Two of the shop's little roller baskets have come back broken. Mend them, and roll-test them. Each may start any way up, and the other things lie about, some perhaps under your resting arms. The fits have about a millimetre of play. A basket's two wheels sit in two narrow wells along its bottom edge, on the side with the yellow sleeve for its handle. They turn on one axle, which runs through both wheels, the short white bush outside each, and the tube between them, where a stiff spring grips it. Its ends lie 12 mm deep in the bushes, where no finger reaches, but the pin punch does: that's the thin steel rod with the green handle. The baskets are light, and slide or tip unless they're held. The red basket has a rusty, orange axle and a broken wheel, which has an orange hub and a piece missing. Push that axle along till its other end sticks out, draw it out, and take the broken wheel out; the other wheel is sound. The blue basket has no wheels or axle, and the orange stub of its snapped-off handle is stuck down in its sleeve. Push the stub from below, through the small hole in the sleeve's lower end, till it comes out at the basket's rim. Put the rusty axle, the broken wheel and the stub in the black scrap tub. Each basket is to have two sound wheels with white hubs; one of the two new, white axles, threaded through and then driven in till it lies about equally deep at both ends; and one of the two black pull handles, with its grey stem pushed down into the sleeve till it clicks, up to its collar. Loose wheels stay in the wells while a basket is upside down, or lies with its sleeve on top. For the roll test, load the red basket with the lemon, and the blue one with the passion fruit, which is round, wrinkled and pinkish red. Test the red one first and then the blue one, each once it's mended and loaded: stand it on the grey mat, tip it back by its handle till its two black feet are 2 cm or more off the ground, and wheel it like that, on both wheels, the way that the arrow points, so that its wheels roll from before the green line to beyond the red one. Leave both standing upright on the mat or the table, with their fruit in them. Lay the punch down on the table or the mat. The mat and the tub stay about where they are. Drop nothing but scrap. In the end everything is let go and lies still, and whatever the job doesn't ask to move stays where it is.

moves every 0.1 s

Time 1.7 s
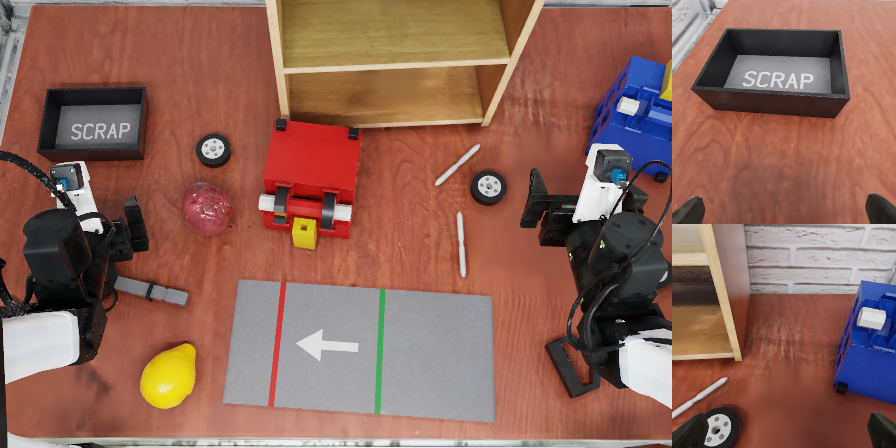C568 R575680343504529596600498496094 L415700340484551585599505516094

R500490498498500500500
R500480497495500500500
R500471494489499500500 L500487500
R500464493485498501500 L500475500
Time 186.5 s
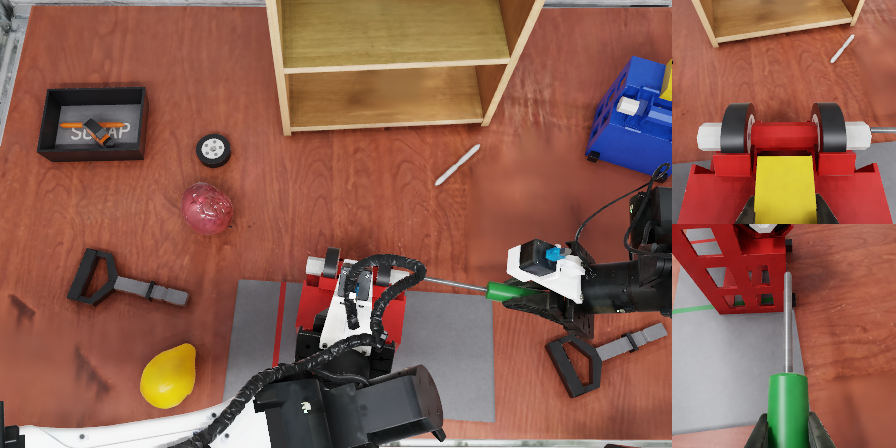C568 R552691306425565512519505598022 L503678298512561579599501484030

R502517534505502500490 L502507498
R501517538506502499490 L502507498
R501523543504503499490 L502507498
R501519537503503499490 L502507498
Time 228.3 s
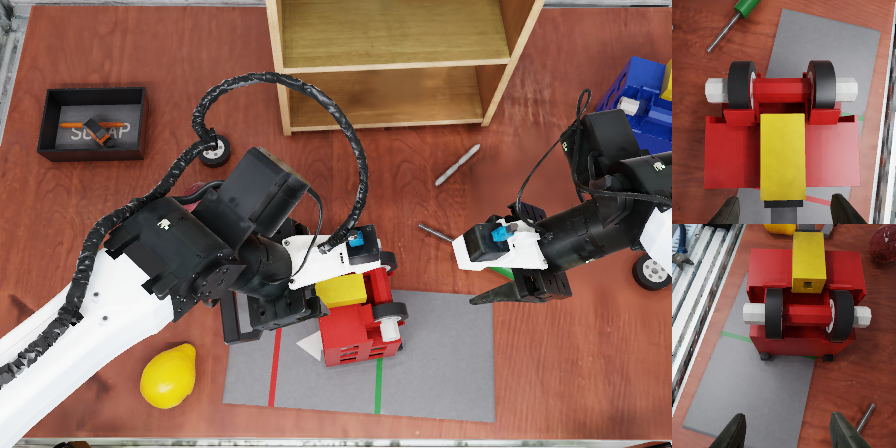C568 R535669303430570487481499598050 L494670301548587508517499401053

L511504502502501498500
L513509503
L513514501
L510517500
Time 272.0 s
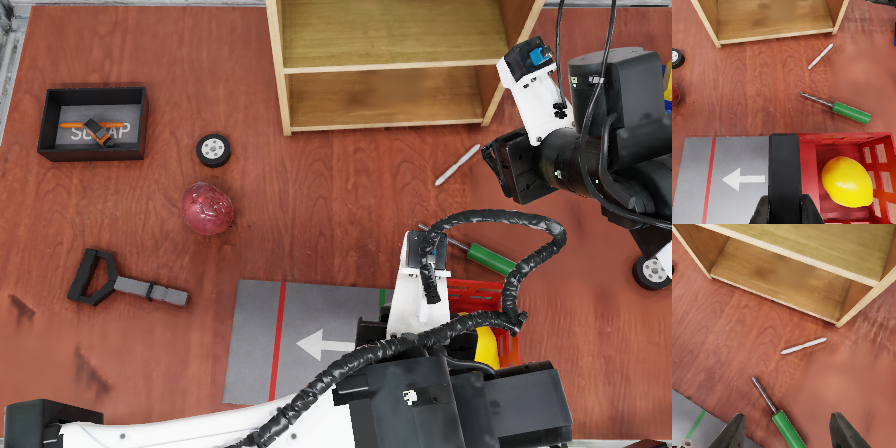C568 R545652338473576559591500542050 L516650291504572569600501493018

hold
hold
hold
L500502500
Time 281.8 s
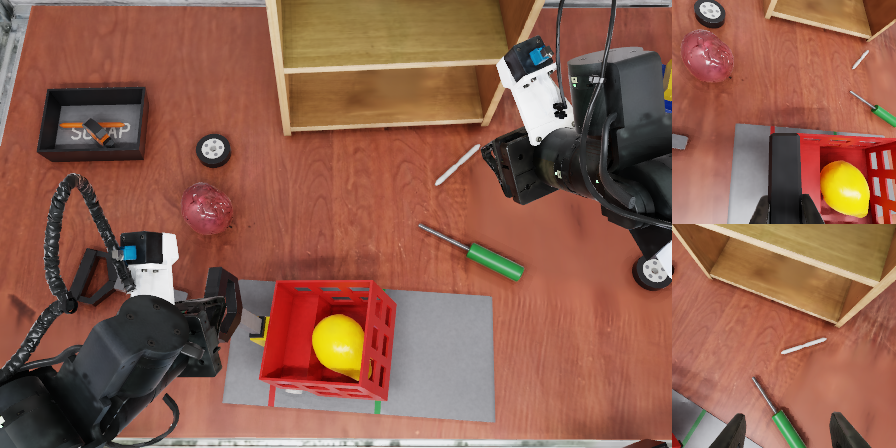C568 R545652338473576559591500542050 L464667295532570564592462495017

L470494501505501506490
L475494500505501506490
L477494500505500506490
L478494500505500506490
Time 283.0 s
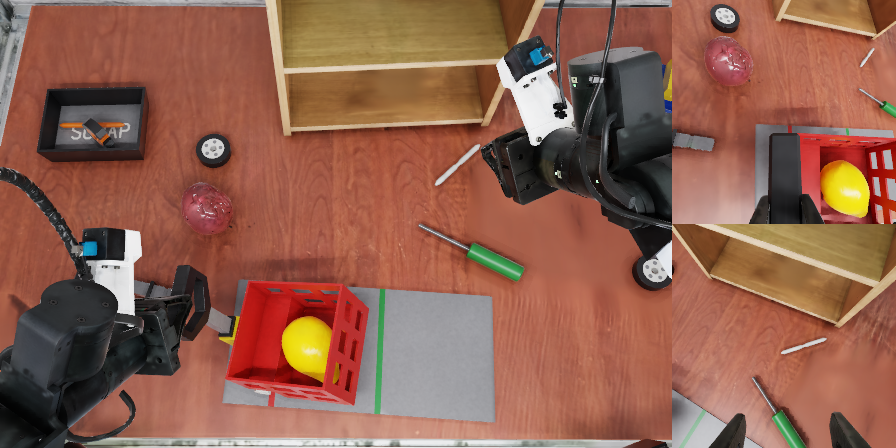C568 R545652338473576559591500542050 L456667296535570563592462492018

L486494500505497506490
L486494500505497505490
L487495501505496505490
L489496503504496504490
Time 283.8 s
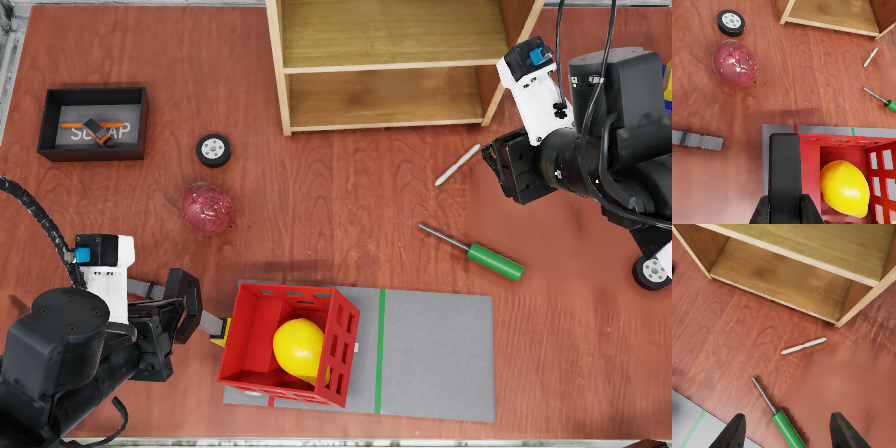C568 R545652338473576559591500542050 L454666295533569564593465490018

L495497504502497502490
L496497504502497501490
L497497504502498501490
L498498503
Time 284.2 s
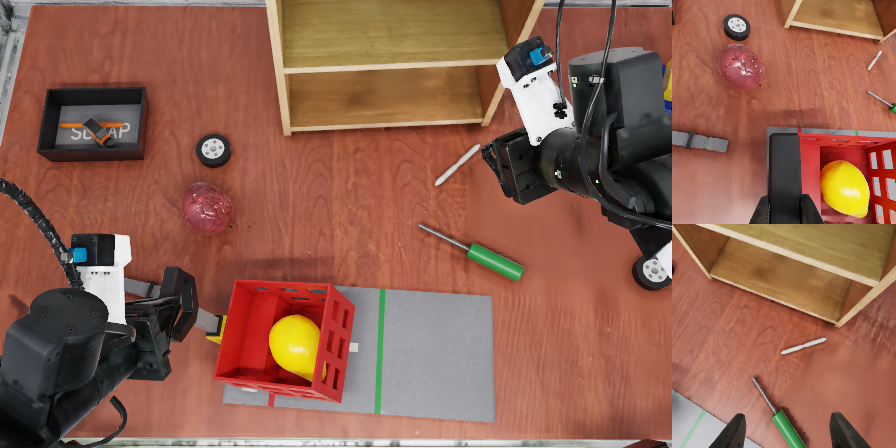C568 R545652338473576559591500542050 L453666295531569565594466492018

L499498503
L500498502
L500498502
L501498501
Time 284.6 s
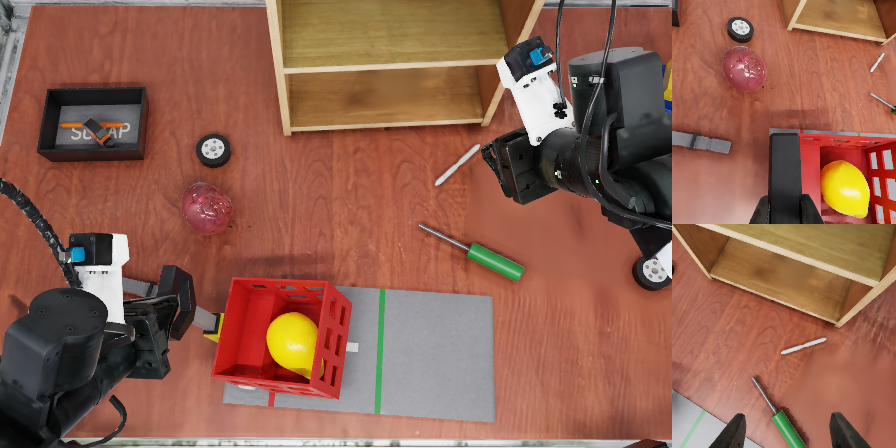C568 R545652338473576559591500542050 L452666295530569566594467493018

L501498501
L502498501
L502499500
L502499500
L502499500
L502499500
L502485500
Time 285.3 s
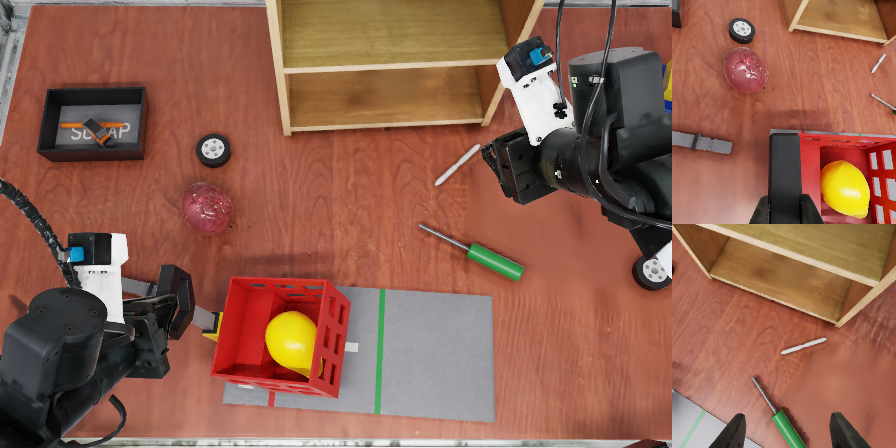C568 R545652338473576559591500542050 L452665296529569566594467493018

L502472500
L501450498500499499490
L505430496500499496490
L498424490502493494490
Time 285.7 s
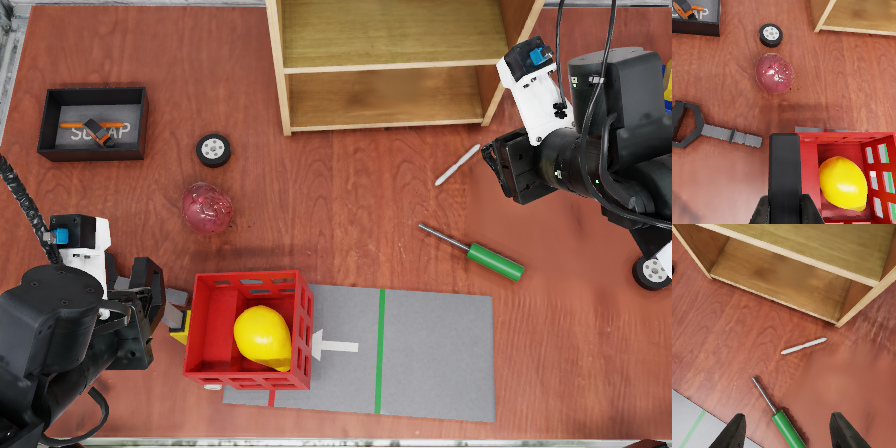C568 R545652338473576559591500542050 L446656296514576564598482499018

L490426484504488493490
L479448481503485493490
L469465480501484493490
L467477483500485494490
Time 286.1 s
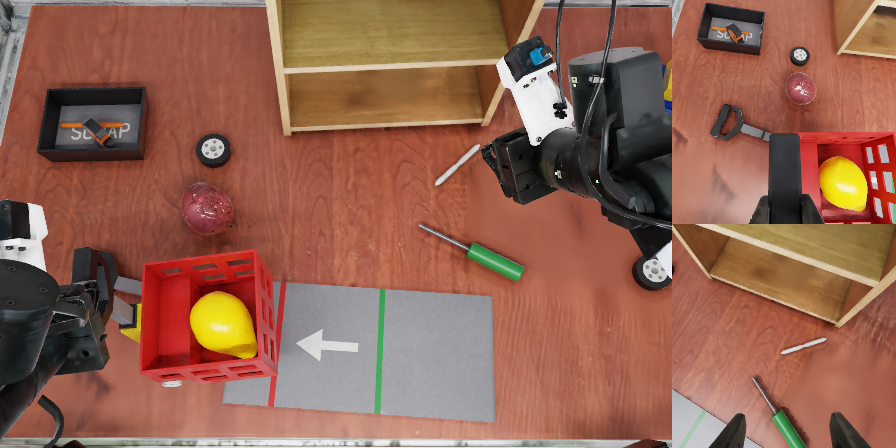C568 R545652338473576559591500542050 L436642291499576565598489514018

L479481488501490492490
L484479491504495492490
L484478493507498492490
L480477494508498492490
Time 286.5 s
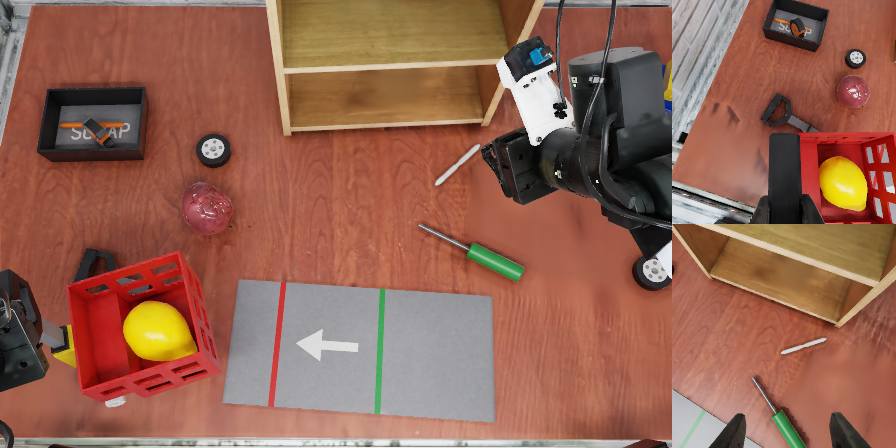C568 R545652338473576559591500542050 L420641285482578559594495535018

L494478499509504492490
L500478504510510493490
L500478510512514494490
L490478511513510494490
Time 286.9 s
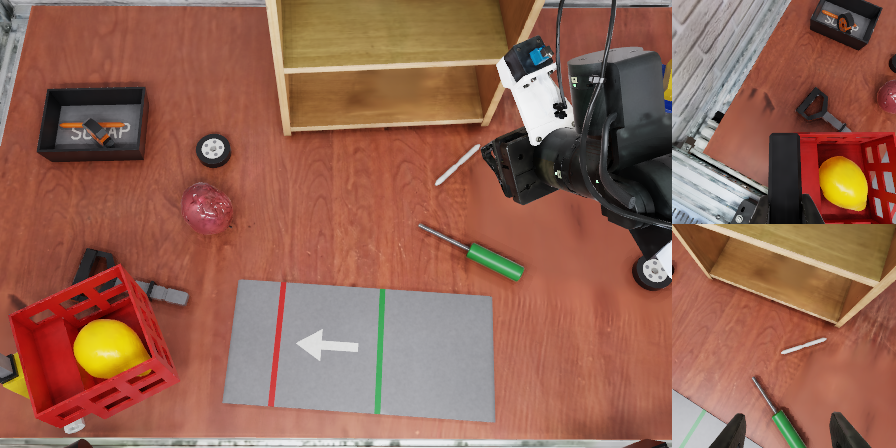C568 R545652338473576559591500542050 L409641278473582551587498549018

L497477517515513497490
L497477522516516499490
L493477523518516500490
L481476520518510500490
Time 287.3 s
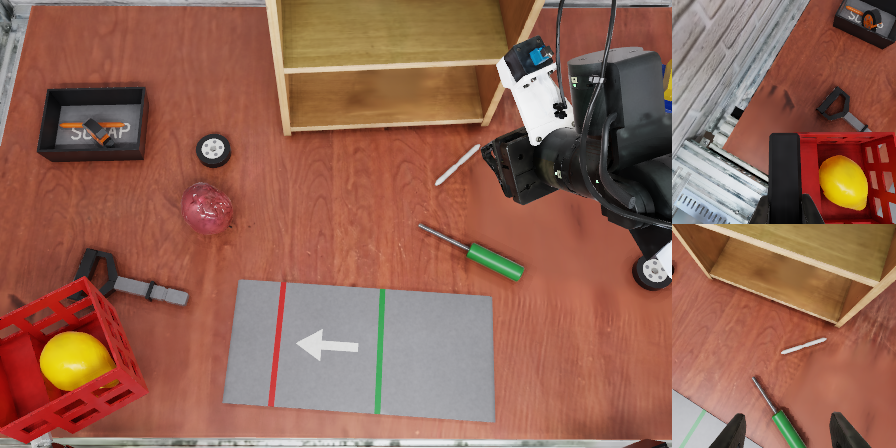C568 R545652338473576559591500542050 L400642275472583548586500551018

L485476522518510502490
L484476525518511503490
L480476526519509504490
L470477524519505505490
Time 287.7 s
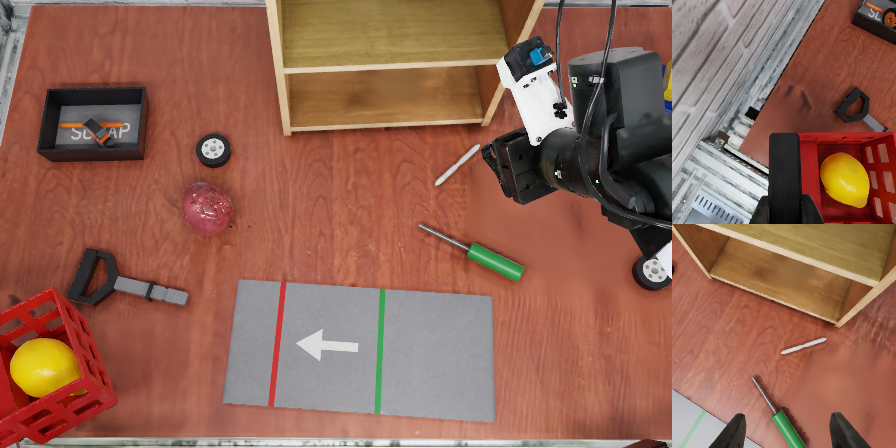C568 R545652338473576559591500542050 L392643274473585546586500551018

L475474525520505507490
L474481526520506507490
L477486526520506506490
L479490525520505506490
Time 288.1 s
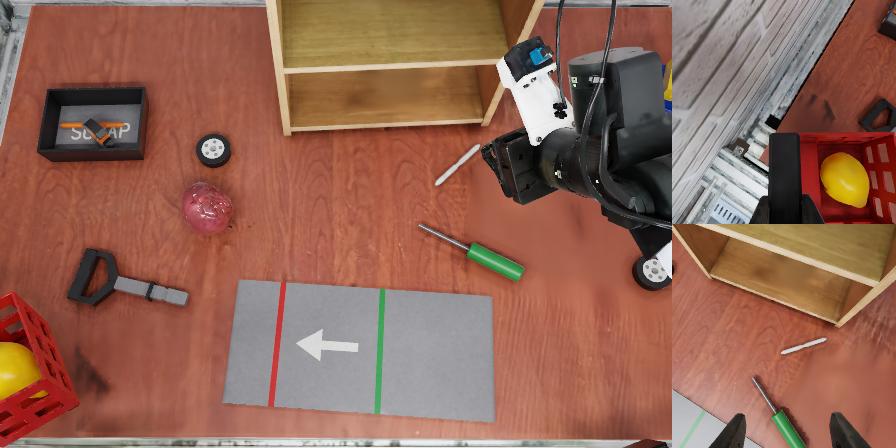C568 R545652338473576559591500542050 L380646273468584544584504554018

L481492526519505504490
L487487527519505504490
L493486528519506504490
L499487528519506504490
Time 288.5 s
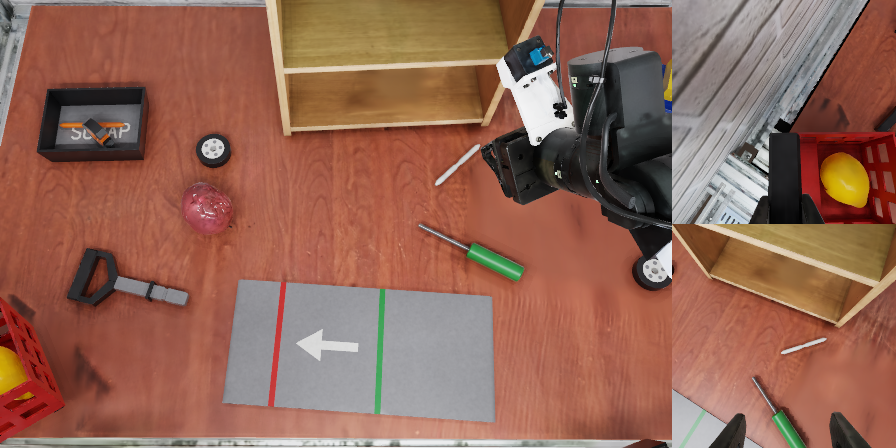C568 R545652338473576559591500542050 L375650273467583544584505554018

L502489527519506503490
L504488526519506503490
L504485526519506503490
L504483527519506504490
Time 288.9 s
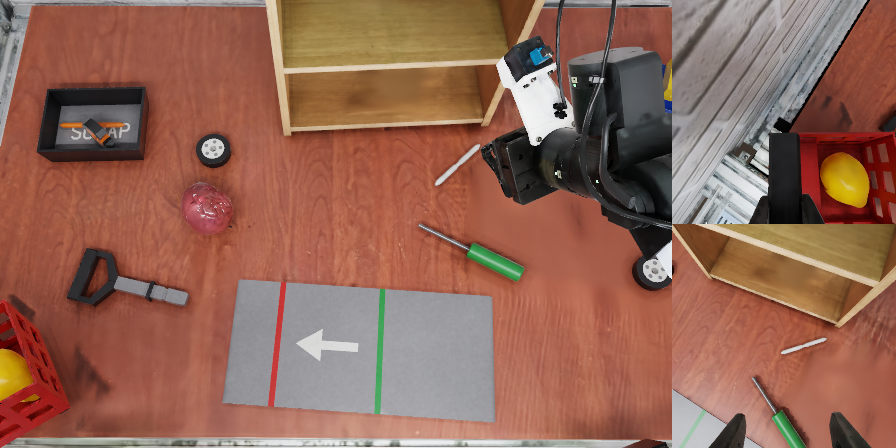C568 R545652338473576559591500542050 L375654273467584544584504554018

L503484527519506504490
L504483527519506503490
L504480527519506503490
L504477527519506503490
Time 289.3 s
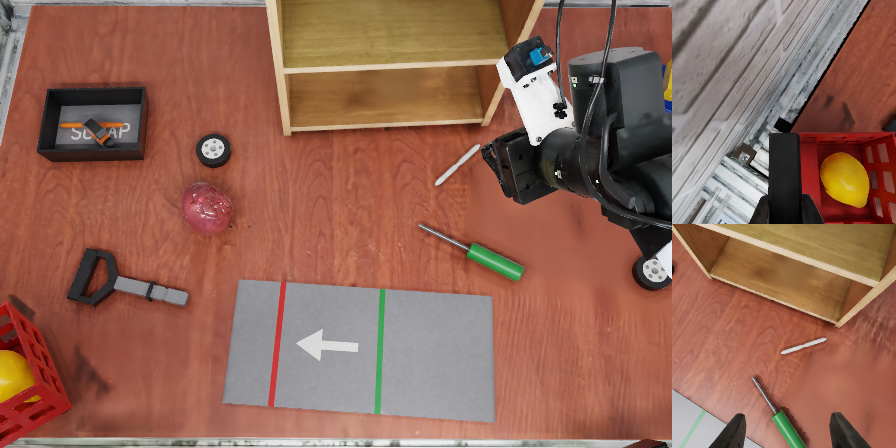C568 R545652338473576559591500542050 L375656273467584544584504554018

L505477527519506503490
L505477527519506503490
L506477526519506502490
L506478525519506502490
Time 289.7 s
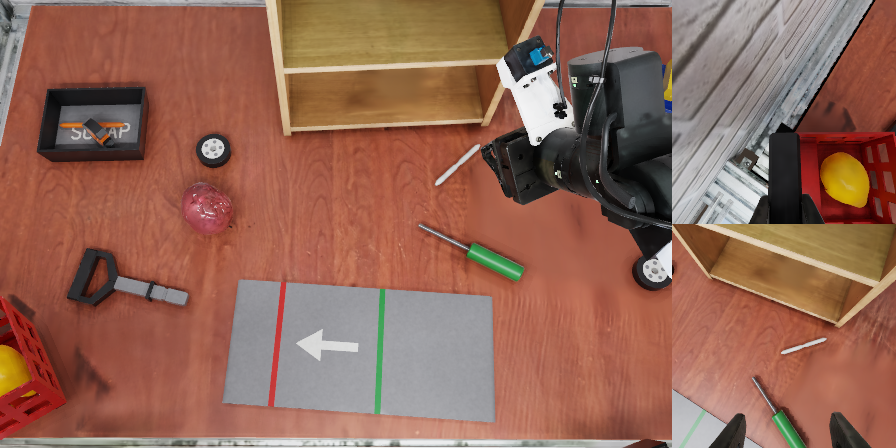C568 R545652338473576559591500542050 L374654274464581546584505555018

L506482524517506500490
L507486521514507499490
L506489517512506498490
L506492514509505498490
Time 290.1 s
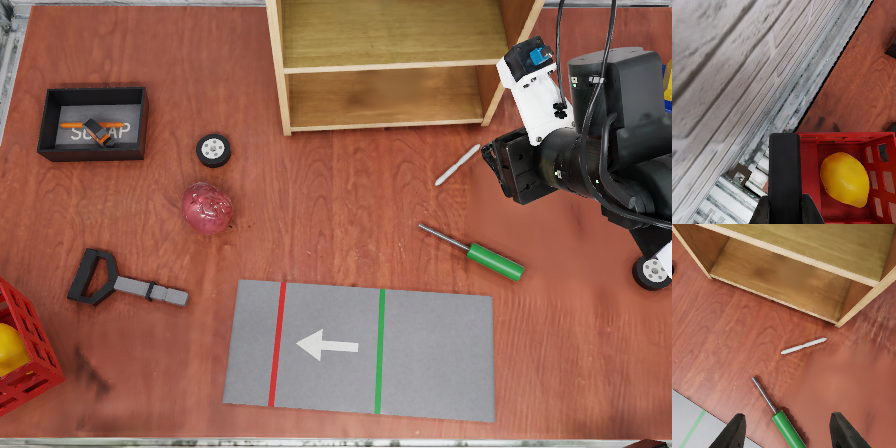C568 R545652338473576559591500542050 L375652277465577553584502554018

L505493511507505499490
L504494509505504499490
L503496506504503500490
L502497504502502500490
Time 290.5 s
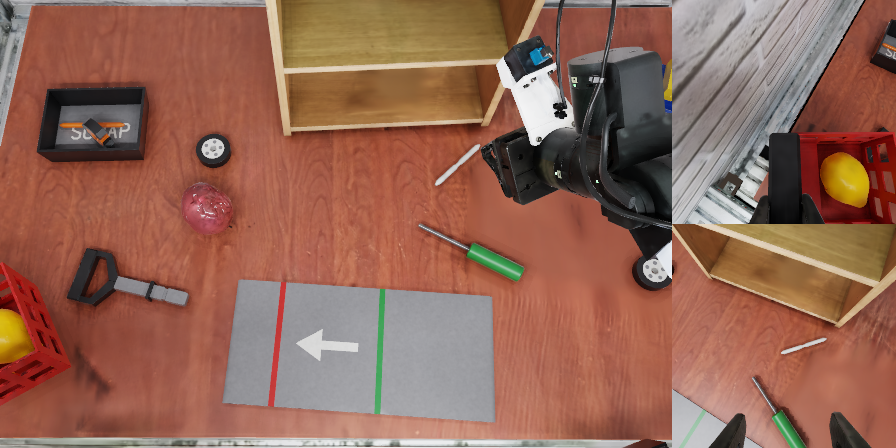C568 R545652338473576559591500542050 L376651279467575558586498551018

L500498502
hold
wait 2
L499507499
L499514499
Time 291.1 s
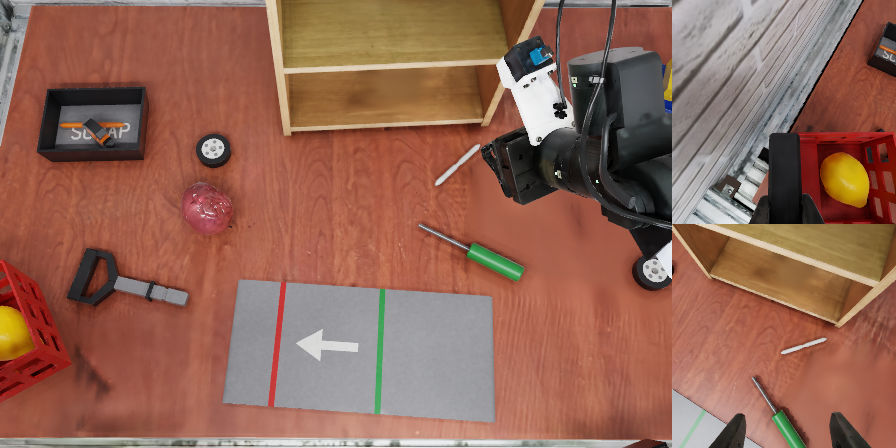C568 R545652338473576559591500542050 L376651279467574559586498551018

L499514499
L501519499
L502519499
L502519499
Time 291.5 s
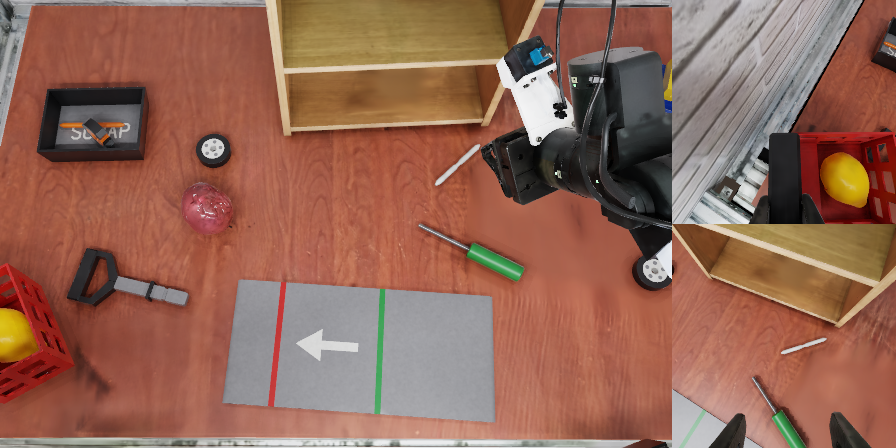C568 R545652338473576559591500542050 L375655279467574559586498551018

L502514499
L502512499
L502512499
L502514499499500502490
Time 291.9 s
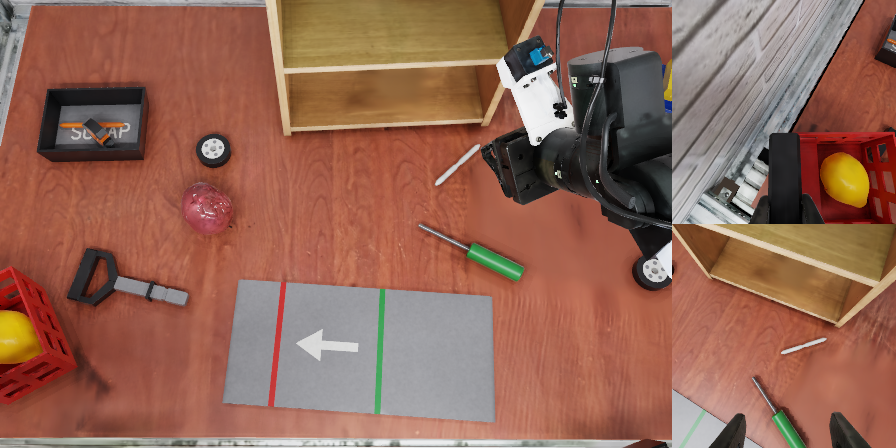C568 R545652338473576559591500542050 L375658279467574559586498551018

L503515499
L502514498
L501511498
L500509498
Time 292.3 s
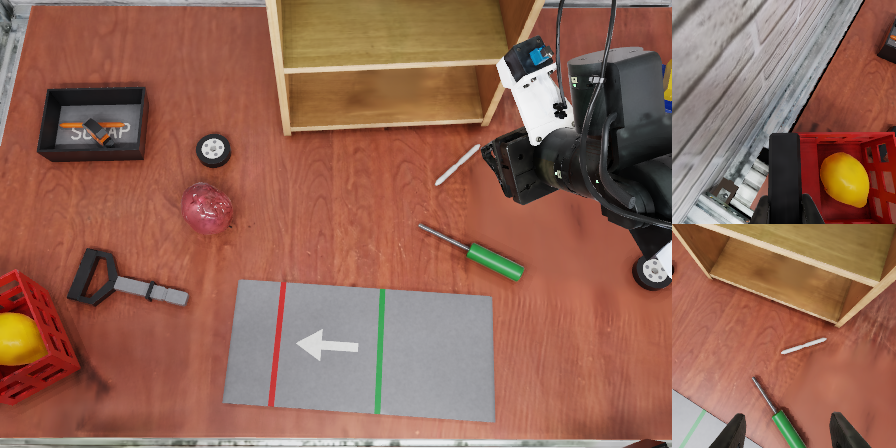C568 R545652338473576559591500542050 L375660279466574559586499551018

L501507498
L501507497
L502507497
L503508498
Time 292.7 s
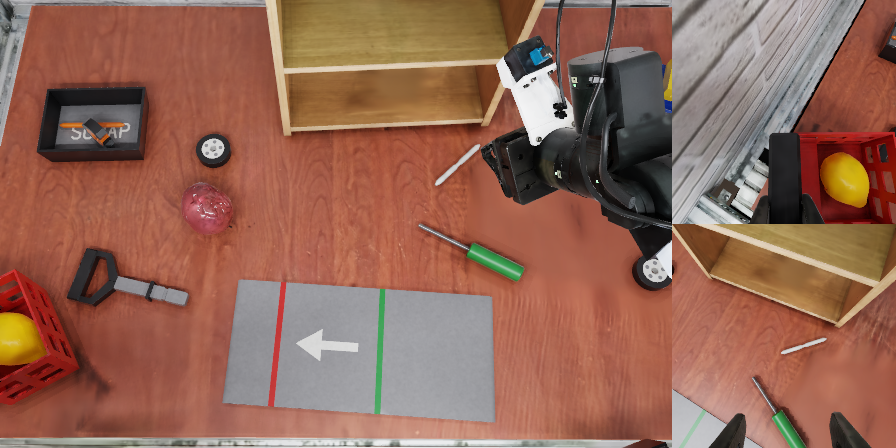C568 R545652338473576559591500542050 L375661279466573559586499551018

L503506498
L501504498
L499502498
L500502499
L500502499
L499502498
L499502498
L500502498
L500502499
L500502499
L500502499
L500502498
L500502498
L500502499
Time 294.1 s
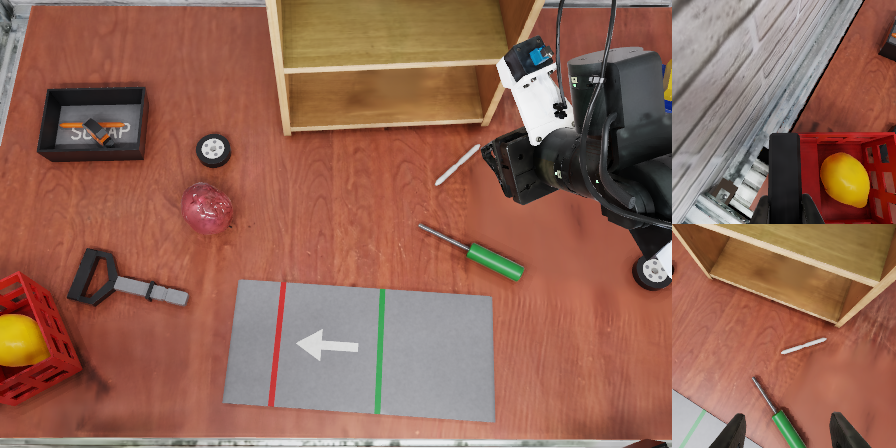C568 R545652338473576559591500542050 L376661279466573559586499551018

hold
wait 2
L500501499500500499528
L500501499500500499528
L500501499500500499522
